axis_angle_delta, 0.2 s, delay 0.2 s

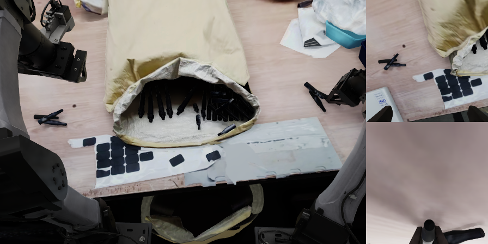R 421 -389 15, 24 33 -91, -81 59 1, 14. L 294 306 274, 34 3 -94, -14 -99 -9, 87. Camera -119 -2 717, 54 8 -84, 4 -100 -6

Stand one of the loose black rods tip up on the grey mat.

right position: -0.7 0.1 1.7; rotation: 0.10 0.99 0.01 2.0; gripper: 0.0
left position: 2.6 8.7 -7.5; rotation: 0.39 0.70 -0.59 29.9; gripper: 5.3
